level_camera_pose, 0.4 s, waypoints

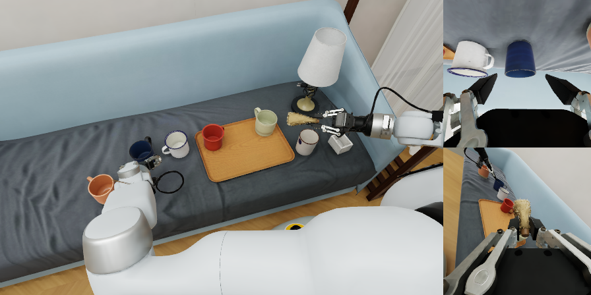R 285 704 571, -88 31 35, 14 -55 83, 21. L -298 869 518, -21 67 71, -95 3 -31, 97. Camera 974, 0 84 55, 100 0 0
R571676393412531535514445583021 L426717380479567571405503469097

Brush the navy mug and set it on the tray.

R571676393412530536514445582000 L422730391481567572404503472098
